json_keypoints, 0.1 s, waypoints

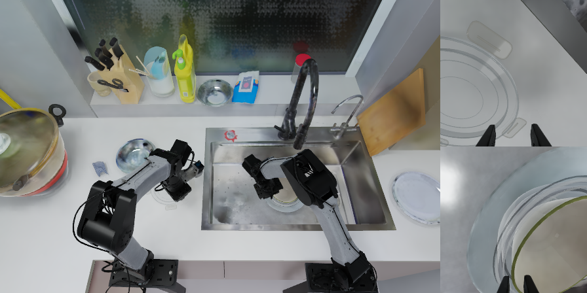R 337 -139 89, 10 -32 -94, 33 -88 33, 15. L 253 221 260, 0 -1 -100, -73 -69 1, 34. Camera -104 49 1167, 52 3 -85, 3 -100 -2
{"right": {"points": [325.7, -100.9, 201.9, 331.7, -123.5, 82.9, 343.1, -154.2, 94.4]}, "left": {"points": [253.6, 221.5, 379.5, 233.4, 202.5, 259.7, 272.5, 239.2, 259.4]}}

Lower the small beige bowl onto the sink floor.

{"right": {"points": [325.5, -99.9, 200.7, 334.4, -121.6, 81.8, 345.5, -152.2, 93.2]}, "left": {"points": [254.7, 220.8, 379.6, 233.7, 202.2, 259.8, 273.1, 239.1, 259.3]}}
